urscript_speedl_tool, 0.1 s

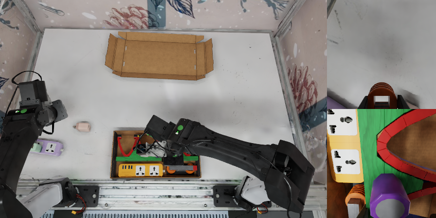R 35 778 145, -14 99 -5, -2 5 100, 29. L -371 744 293, -20 88 43, 91 0 41, 33. Camera 847, 2 92 38, 100 -2 0

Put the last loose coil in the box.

speedl(in_tool([0.007, 0.011, 0.012, -0.01, -0.08, 0.01]), a=5) # right
rq_move(255) # right
speedl(in_tool([-0.083, 0.085, -0.068, -0.19, -0.04, 0.44]), a=5) # left
rq_move(255) # left
